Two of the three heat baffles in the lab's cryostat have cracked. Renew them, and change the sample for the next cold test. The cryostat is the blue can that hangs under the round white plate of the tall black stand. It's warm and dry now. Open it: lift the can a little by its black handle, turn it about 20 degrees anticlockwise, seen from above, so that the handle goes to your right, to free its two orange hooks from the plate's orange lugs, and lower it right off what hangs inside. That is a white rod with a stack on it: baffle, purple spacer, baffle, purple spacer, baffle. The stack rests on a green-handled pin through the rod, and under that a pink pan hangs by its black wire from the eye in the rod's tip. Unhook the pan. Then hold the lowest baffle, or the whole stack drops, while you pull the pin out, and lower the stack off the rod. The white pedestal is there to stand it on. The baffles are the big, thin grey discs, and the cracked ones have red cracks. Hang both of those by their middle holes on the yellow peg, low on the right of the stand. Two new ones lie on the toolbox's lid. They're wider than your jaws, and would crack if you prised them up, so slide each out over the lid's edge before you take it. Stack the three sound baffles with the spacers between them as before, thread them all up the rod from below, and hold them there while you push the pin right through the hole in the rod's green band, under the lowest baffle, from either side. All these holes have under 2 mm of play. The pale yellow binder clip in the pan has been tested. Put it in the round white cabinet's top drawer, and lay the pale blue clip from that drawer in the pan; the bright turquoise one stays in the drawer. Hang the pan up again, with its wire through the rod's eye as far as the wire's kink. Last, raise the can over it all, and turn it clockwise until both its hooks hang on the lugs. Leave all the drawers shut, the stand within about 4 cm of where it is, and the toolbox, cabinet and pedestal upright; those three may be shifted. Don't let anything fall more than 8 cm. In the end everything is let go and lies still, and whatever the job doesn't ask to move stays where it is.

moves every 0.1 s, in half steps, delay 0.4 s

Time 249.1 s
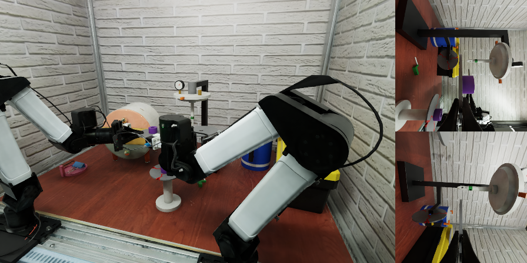C519 R497556409520502598496400502004 L452564432598502520501400502004

R426462519508476515497
R433462519508478515497
R437462518508478515497
R435462521508478515497
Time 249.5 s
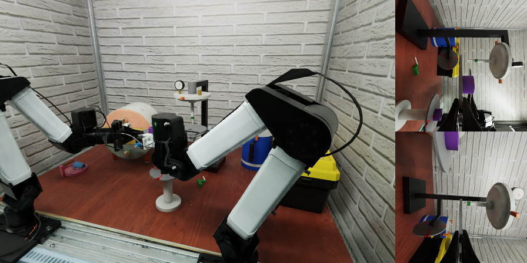C519 R488556411510502599496400503004 L452564432598502520501400502004

R432460524508476515497
R429460529508478515497
R431460530507478513497
R437462528507480513497
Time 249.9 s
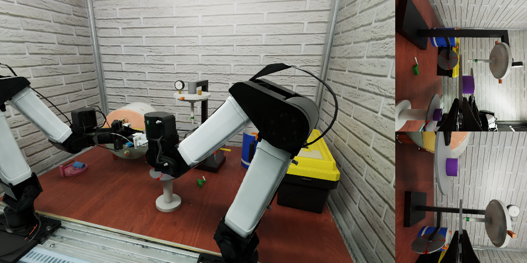C519 R480556414501502600496400503004 L452564432598502520501400502004

R443462527507480513497
R443462529507482513497
R444460531507482513497
R446460530508484515497
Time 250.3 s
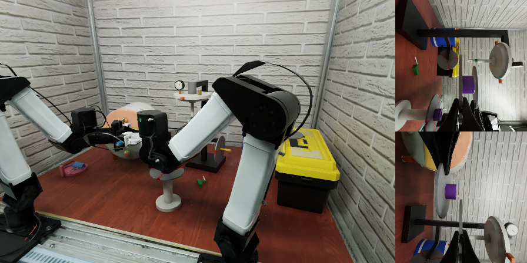C519 R470556418491503600496400502004 L452564432598502520501400502004

R462460520507488513497
R471464518508492515497
R477468516508496516497
R481474515508496515497
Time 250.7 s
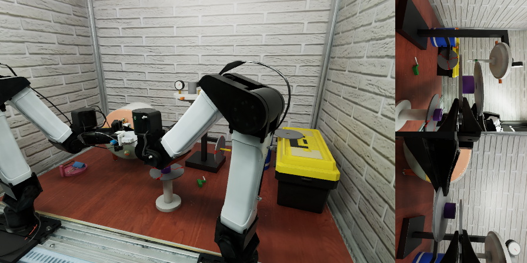C519 R462556422484503599496400502004 L452564432598502520501400502004

R486480512507498513497
R492478508507498513497
R493480506505498513497
R495486505505498511497
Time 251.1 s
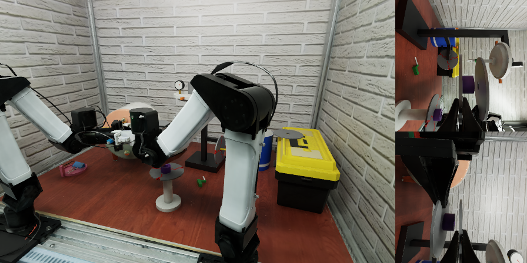C519 R459556424481503598496400502004 L452564432598502520501400502004

R495488503504498509497
R495488503504498509497
R497486503504498507497
R496484501504498507497
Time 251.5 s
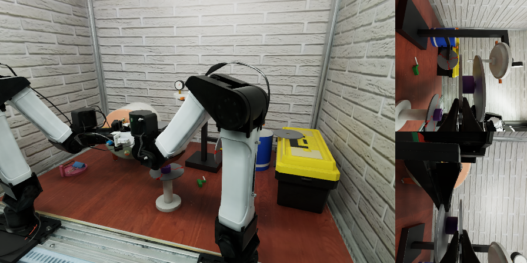C519 R458558425481502598497400501004 L452564432598502520501400502004

R496484501502498508497
R496484501502498508497
R496486501502498508497
R499486502503498505497
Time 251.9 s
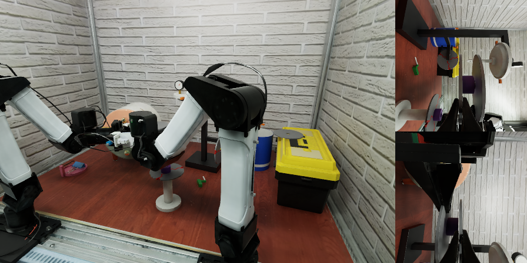C519 R458558425481501598498400501004 L452564432598502520501400502004

R499486502
R500488502
R498490500
R498492500
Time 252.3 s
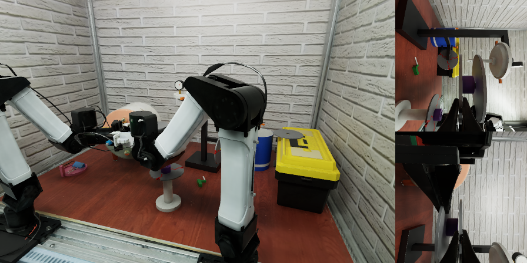C519 R457558425480501598499400501004 L452564432598502520501400502004

R500492500
R500492500
R500494500
R500494500
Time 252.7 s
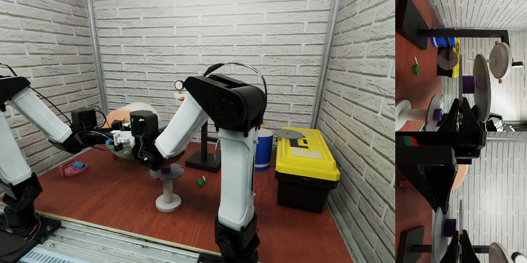C519 R457557426480500598500400500004 L452564432598502520501400502004

R500494500
R500494500
R500496500
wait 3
R500502500
R500504500500500502497
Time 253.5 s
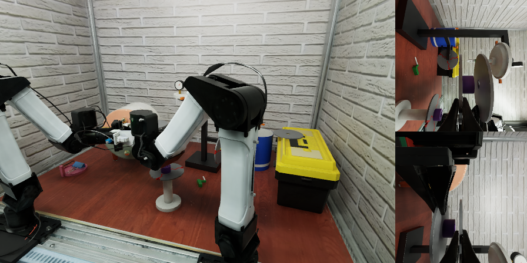C519 R457556426480499598501400499004 L452564432598502520501400502004

R498510500
R498518500
R498524500
R498528500
R498532500494500493497
R498534500494500493497
R498534500494500493497
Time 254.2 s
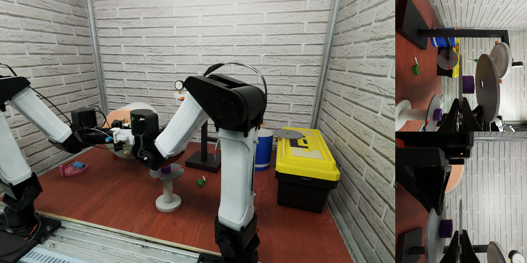C519 R457555426480497598503400498004 L452564432598502520501400502004

R500532500494500493497
R502524500495500495497
R503516497
R501512498
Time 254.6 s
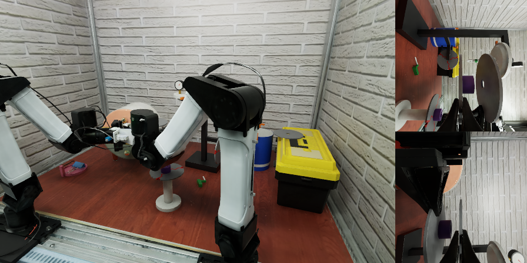C519 R457555426480496598504400497004 L452564432598502520501400502004

R502508500
R502506500
R500504500
hold
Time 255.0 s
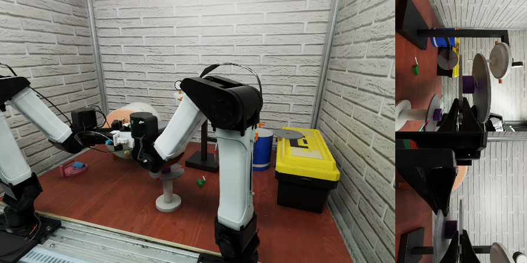C519 R457558426480498598502400499004 L452564432598502520501400502004

hold
hold
hold
hold
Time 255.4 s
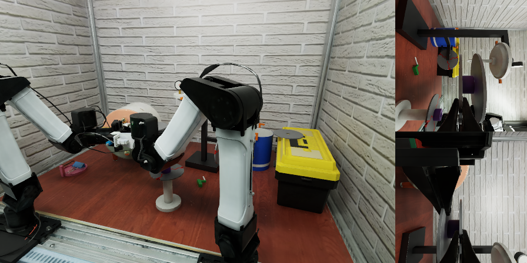C519 R457558426480499598502400500004 L452564432598502520501400502004

R500498500500500500514
R500498500500500500513
R500498500500500500511
hold
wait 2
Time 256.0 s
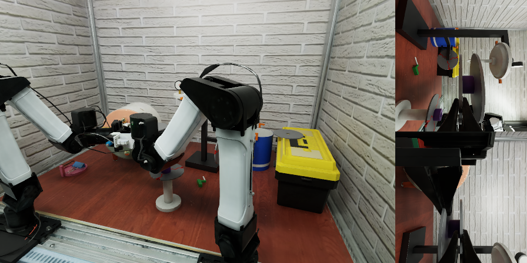C519 R457559426480500598501400500010 L452564432598502520501400502004

R503496495
R505496488502502501500
R508496483
R511496479
R508490475
R510486475
R512486476
R514486476503506503500
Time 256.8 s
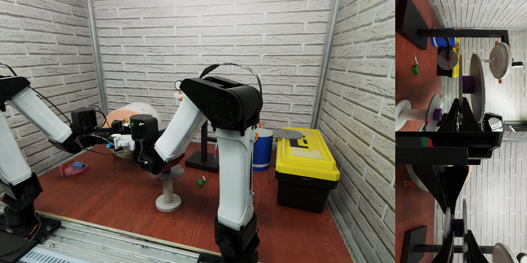C519 R457560425480501598500400501016 L452564432598502520501400502004

R514488465501504504500
R513490455500502506500
R519504454493502512500
R523514461486502516500
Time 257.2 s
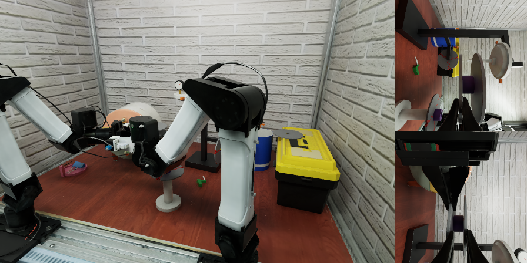C519 R458561422479501598500400501016 L452564432598502520501400502004

R524518473481502521500
R523518478477500524500
R521520478476500527500
R521522478476498527500
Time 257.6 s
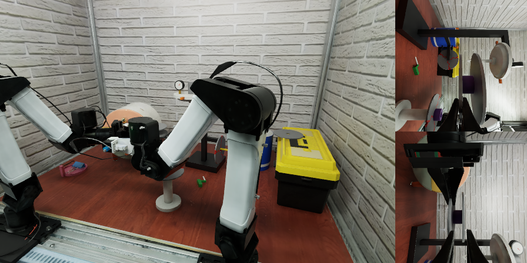C519 R459560416478501598503400502016 L452564432598502520501400502004

R521524476475498525500
R519524477475496525500
R517522477475496525500
R515522480475496525500
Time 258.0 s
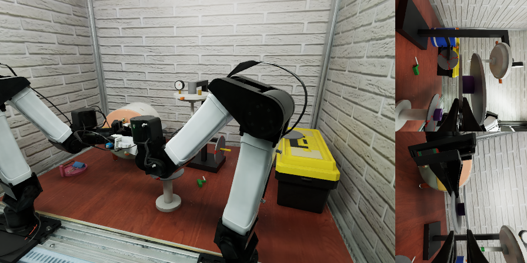C519 R462561413478508597516402511016 L452564432598502520501400502004

R517524477475496525500
R519526477474496527500
R519524477473498525510
R515522480475498525510
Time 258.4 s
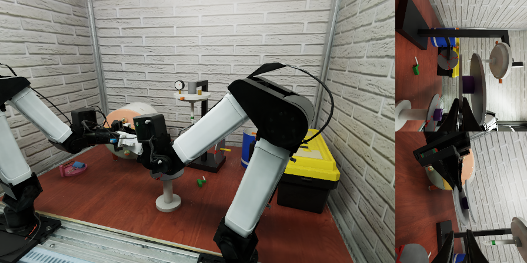C519 R465562410475515596528407521016 L452564432598502520501400502004

R515524480473498525506
R517524477472498528500
R517524479473498525507
R513522478475498523507
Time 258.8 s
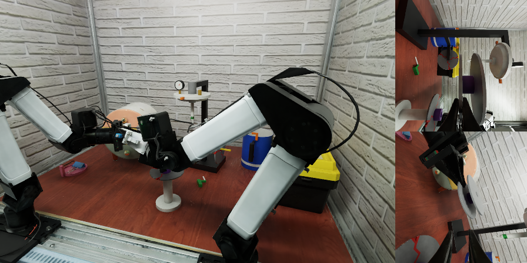C519 R467564407471521593540414532023 L452564432598502520501400502004

R513526478473498523500
R514528476472498526500
R515524478473498525508
R513522480475498523508
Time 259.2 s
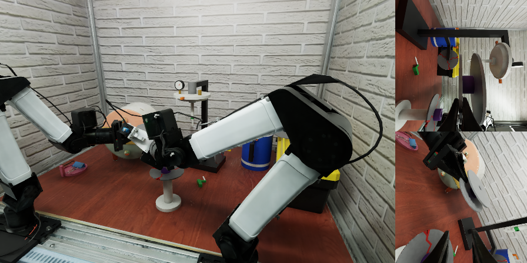C519 R470565404468527591551425541030 L452564432598502520501400502004

R511524479473498523500
R511526477471498524500
R511526477472498526507
R511524479472498526507
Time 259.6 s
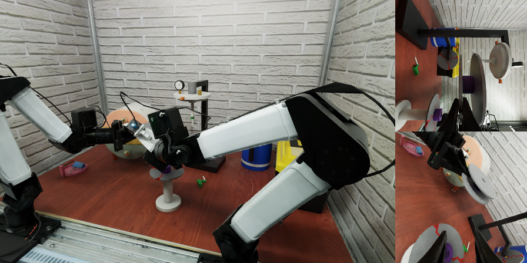C519 R472566402464532588559436548036 L452564432598502520501400502004

R509526479473498523507
R507526480473498523500
R507526480471498524500
R508526482471500524500
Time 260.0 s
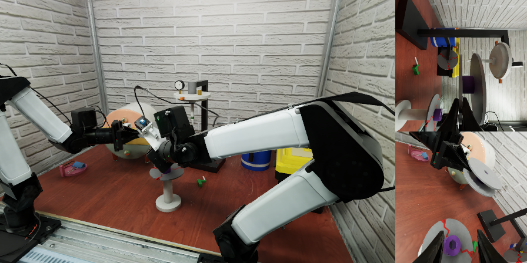C519 R474568399459538583568452556044 L452564432598502520501400502004

R506524484473500523500
R504526484475498523500
R507528486472498526500
R507530486470500528500
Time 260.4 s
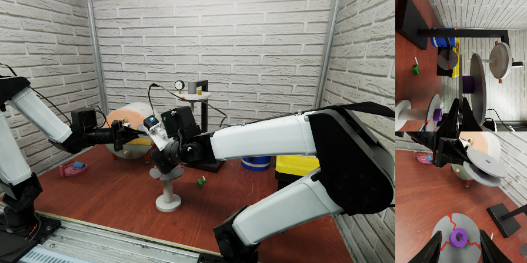C519 R476571397455543578573468560049 L452564432598502520501400502004

R501522487475498523500
R499518488481498515500
R502516493488500509500
R508516498489502507500
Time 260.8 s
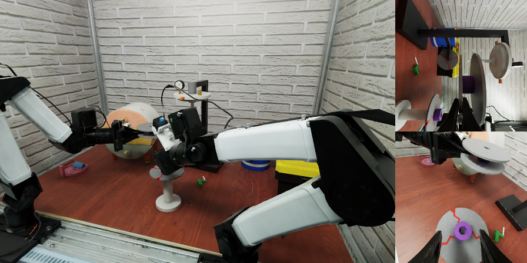C519 R478574396451546574577484561049 L452564432598502520501400502004

R513518501491504504500
R513516501493502504500
R508514498
R503512495
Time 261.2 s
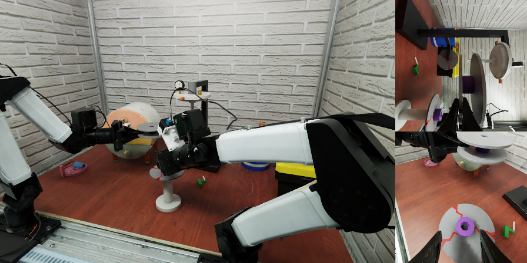C519 R478576395448549570579496561049 L452564432598502520501400502004

R499506494
R499506496
R499504496
R499504496
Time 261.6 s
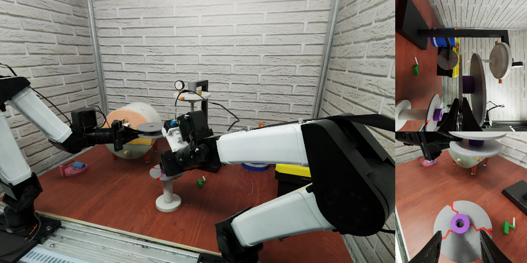C519 R480577396449550570581500559049 L452564432598502520501400502004

R500504498
hold
hold
hold
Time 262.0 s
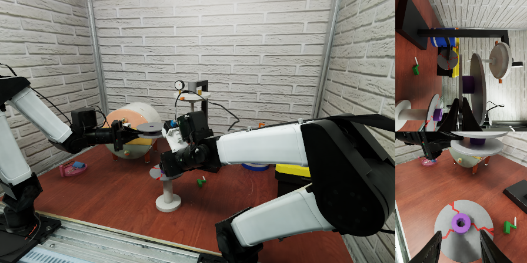C519 R480578396448550569580500560049 L452564432598502520501400502004

hold
hold
R493498512504500501500
R486496524507500504500
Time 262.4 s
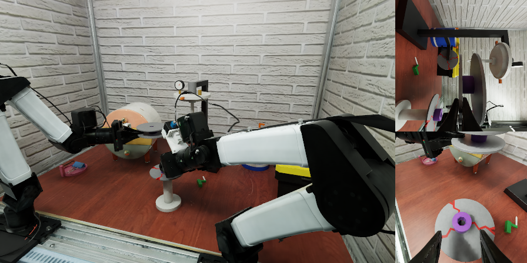C519 R480578396448550569580501560049 L452564432598502520501400502004

R485496522507500504500
R485500522505500503500
R487502520
R488500518
R488504518
R487502516
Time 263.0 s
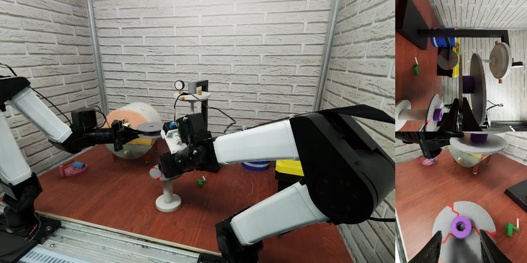C519 R479579398448550569580501560049 L452564432598502520501400502004

R489504515
R491506513502500500500
R492508510
R492512510500500498500
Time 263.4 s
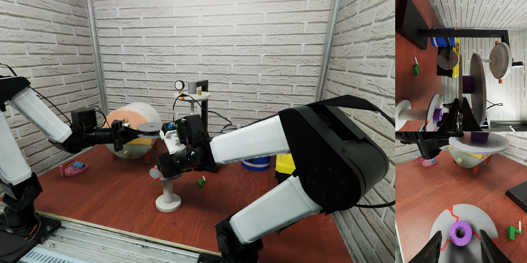C519 R477581400448549570580501560049 L452564432598502520501400502004

R494510508
R496504507
R495498505
R497496505
